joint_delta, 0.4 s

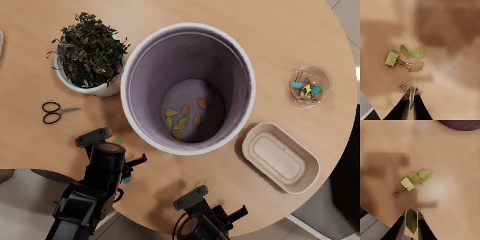R joints 46 114 90 -44 6 13, 340 13 71, 30 18 -94, 52 -85 0, 16. L joints -14 116 91 -46 -13 -34, 452 236 69, 33 14 -93, 39 -92 -1, 4. Camera 452 13 857, 13 9 -99, 4 -100 -8

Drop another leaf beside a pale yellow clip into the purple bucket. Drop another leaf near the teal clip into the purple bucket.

R486374490506495452484 L507366478506533629496
